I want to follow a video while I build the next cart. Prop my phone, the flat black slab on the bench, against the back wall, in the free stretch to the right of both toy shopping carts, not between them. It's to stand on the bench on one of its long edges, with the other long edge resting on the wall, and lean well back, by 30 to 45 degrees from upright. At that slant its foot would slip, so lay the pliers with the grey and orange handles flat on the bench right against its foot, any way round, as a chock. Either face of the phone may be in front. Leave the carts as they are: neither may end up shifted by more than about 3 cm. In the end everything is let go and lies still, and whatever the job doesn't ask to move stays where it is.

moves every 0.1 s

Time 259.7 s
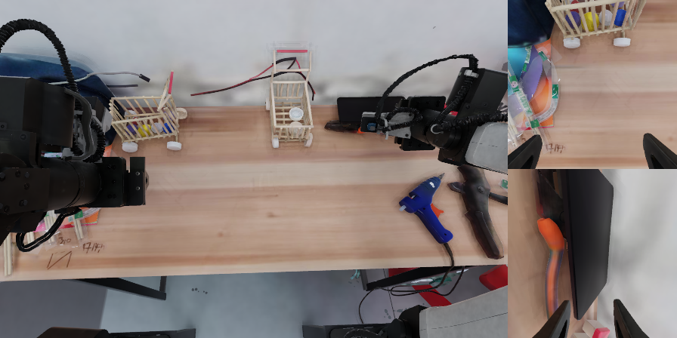C562 R580625350498568573495427568040 L446609299499589546600500503094

R499520505
R499517504
R498513503
R498511502
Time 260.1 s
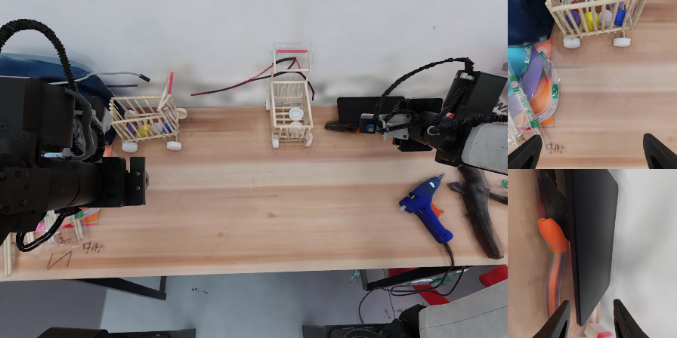C562 R580626351498568573495427568040 L446609299499589546600500503094

R498512502
R498512502
R498512501
R498512501
R498513501
R498512501
R498512501
R498513501
R498513501
R498513501
R498513501
R498513501
R498510501
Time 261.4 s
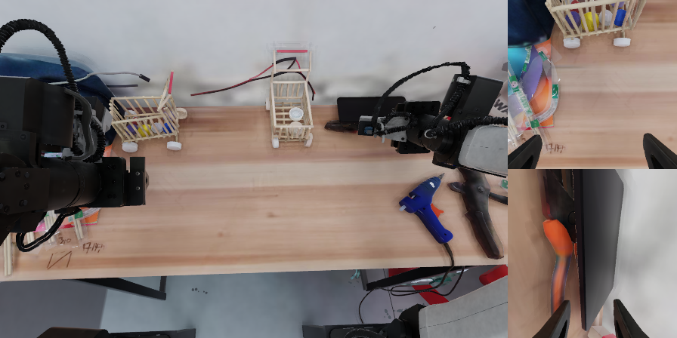C562 R580629350498569573496427568040 L446609299499589546600500503094

R499504502
R499500502
R499501502
R499501501
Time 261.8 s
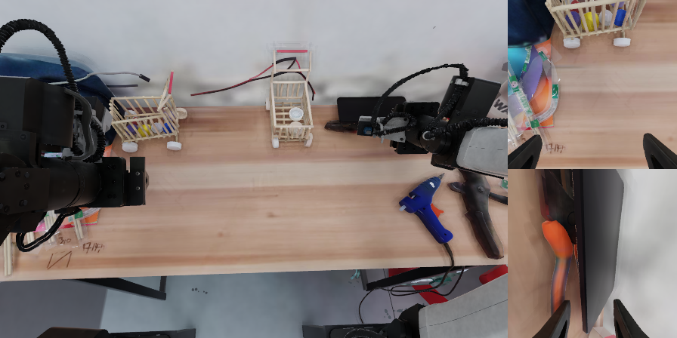C562 R580629351498568573497427568040 L446609299499589546600500503094

R499501501
R499501504
R499501507
R499501507
R499499509
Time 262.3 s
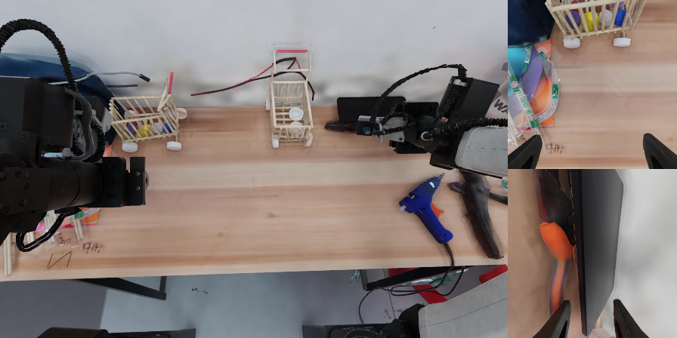C562 R580629351498567574496426567040 L446609299499589546600500503094

R499498511
R499498510
R500498508
R501498505
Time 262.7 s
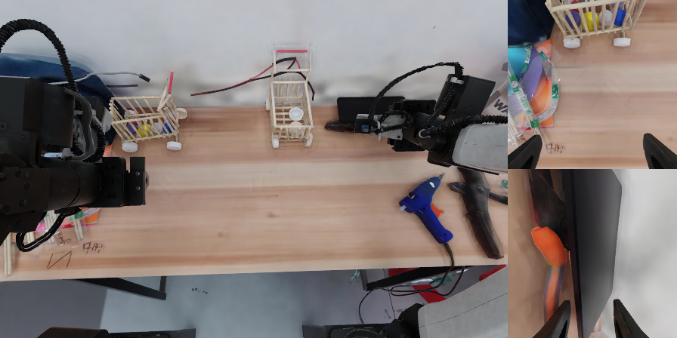C562 R579630353497567574496426567040 L446609299499589546600500503094

R501497505
R501497505
R501497505
R501497505
R501497505
R501497505
R501498503
hold
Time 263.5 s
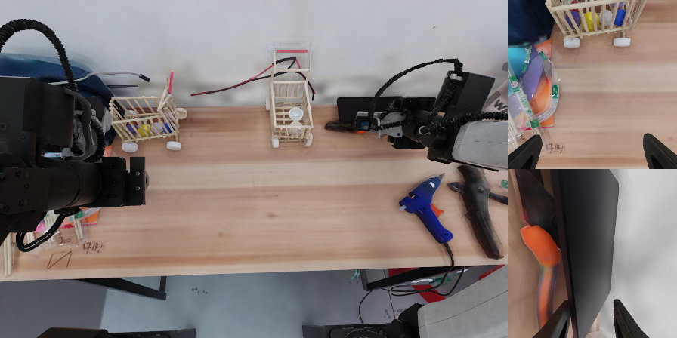C562 R580629354498568574496426567040 L446609299499589546600500503094

hold
hold
R500498502
R500496503
R499494505
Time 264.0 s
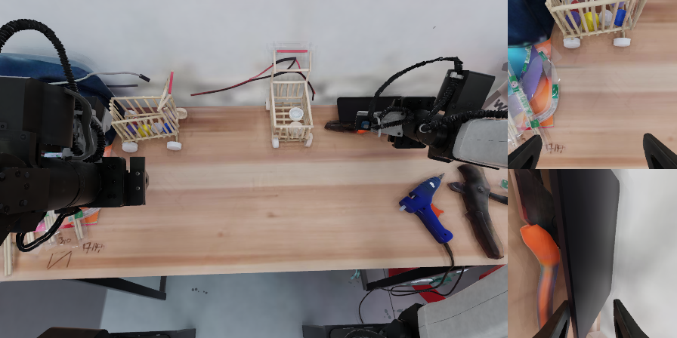C562 R580629354499569573497427569040 L446609299499589546600500503094

R499492507
R499490509
R499488512503499500500
R499487514504499500494
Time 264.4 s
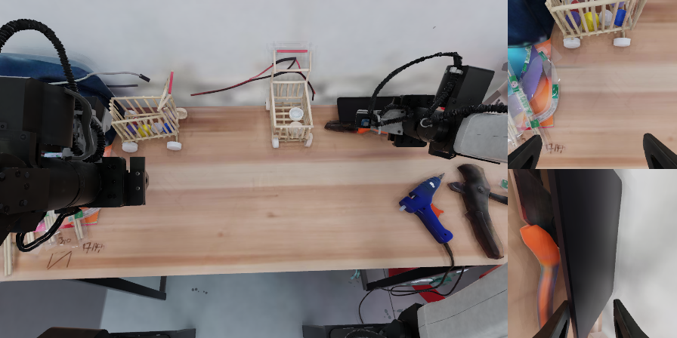C562 R580630354499571570497430571039 L446609299499589546600500503094

R499486515505499500494
R499484517506499500489
R499481519507499499492
R499480520509498499486
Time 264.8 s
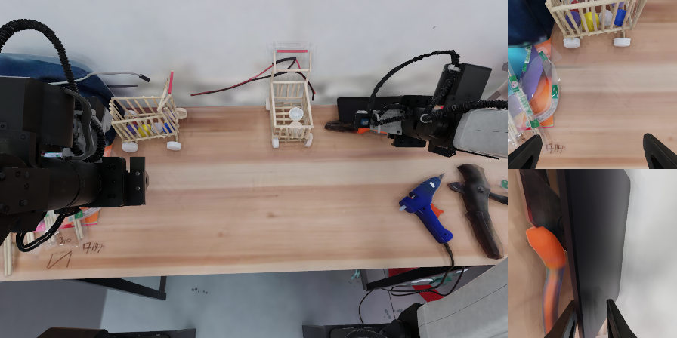C562 R580631354498574567498433574025 L446609299499589546600500503094

R499478522510498499490
R500478520510498499485
R499480517510499499489
R499480517510499499482
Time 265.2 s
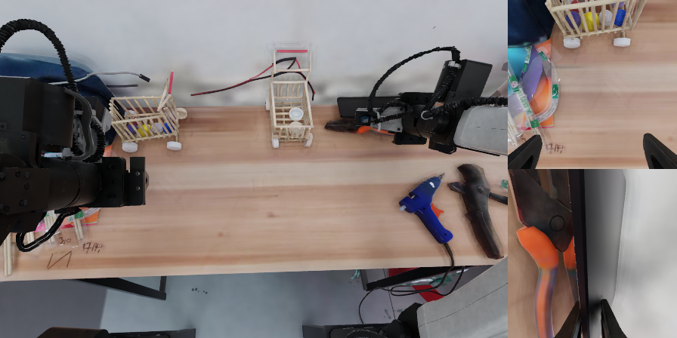C562 R580630355498574568497432573017 L446609299499589546600500503094

R500482517510499499483
R499484516509499500484
R499486515508499500490
R499489514508500500486
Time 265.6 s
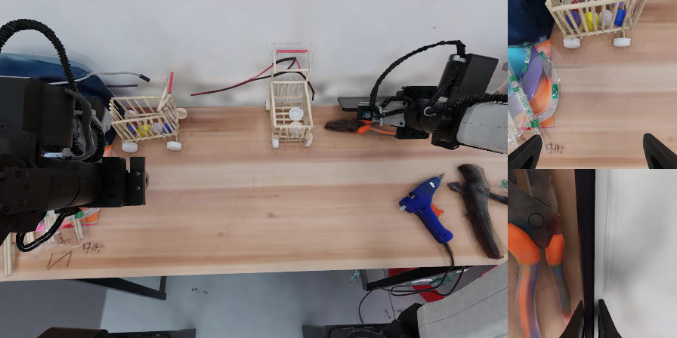C562 R580625358498570572496428569010 L446609299499589546600500503094

R498495509506500500489
R497506501501499501493
R498506501501500501493
R498506501501500501493
R498506501
R498506501
R498506501
R498506501
R498506501
R498506501
R498506501
R498506501
R498506501
R498506501
R498506501
R498506501
R498506501
R499498499497500501493
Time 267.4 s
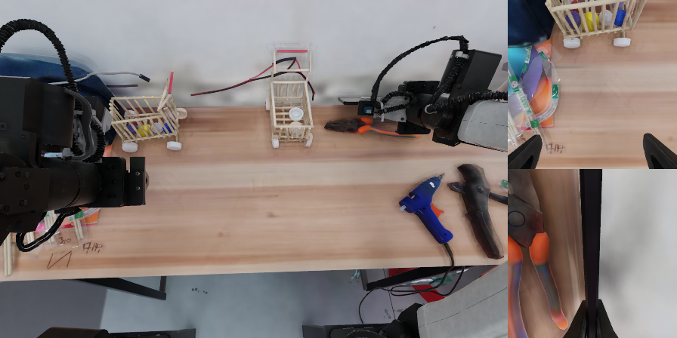C562 R580624359499568573496427568008 L446609299499589546600500503094

R500490496492500500493
R501484495487500500493
R502480493485499500493
R501480493484499500493
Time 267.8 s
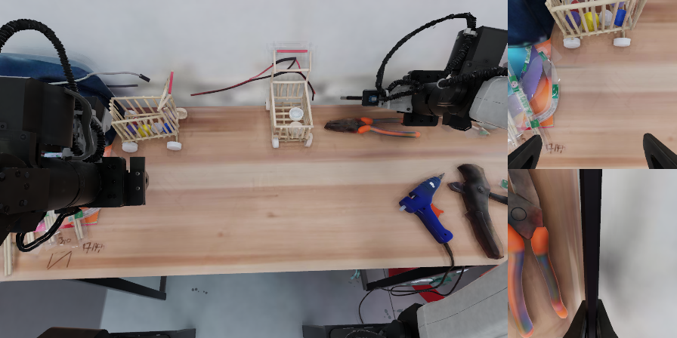C562 R581620359499577564498436577008 L446609299499589546600500503094

R499483492482498499493
R498490490480498499493
R497494489479497499493
R497498488478497499493
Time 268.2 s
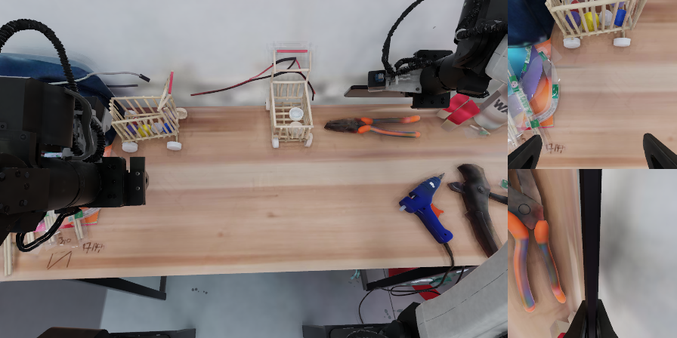C562 R581615359500586550497450586008 L446609299499589546600500503094

R497498489479497499493
R497500489480498499493
R497501489480498500493
R497502489480498500493
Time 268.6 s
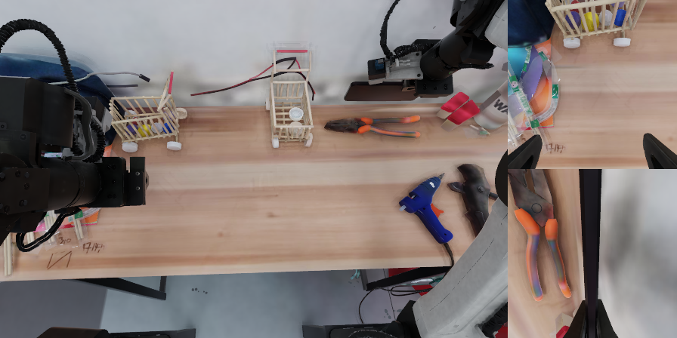C562 R581614360501594534497466594008 L446609299499589546600500503094

R497502489480498500493
R497502486485498500493
R496501484490498501493
R496502486493498501493
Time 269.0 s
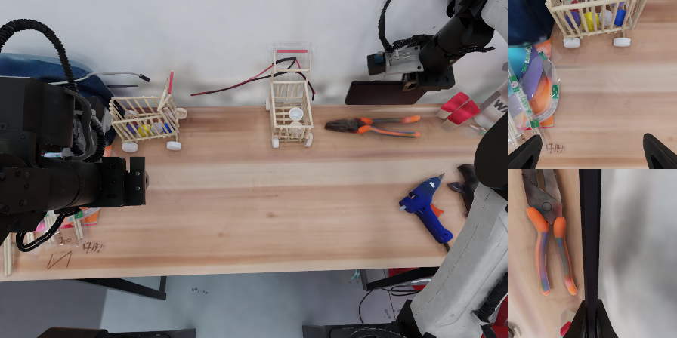C562 R581615359501597524496476597008 L446609299499589546600500503094

R497501491495498501493
R498500494497498500493
R498499495
R498498495
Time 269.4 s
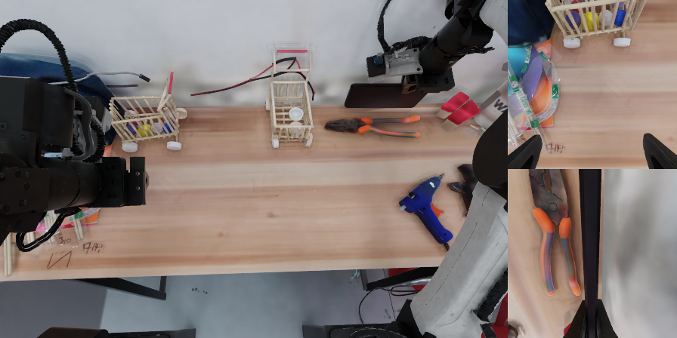C562 R581615359501598521496479598008 L446609299499589546600500503094

R498498495
R498498495
R497498495
R497498495
R498498496
R498498496
R498498496
R498498497
R499500495
R499503494498498501493
R499505493497498501493
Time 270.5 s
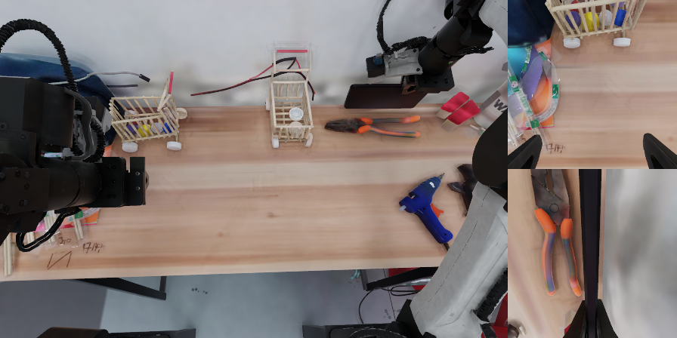C562 R581615358501598521496479598008 L446609299499589546600500503094

R499507492497498501493
R499508490496498501493
R499509489495499501493
R500507491496499501493
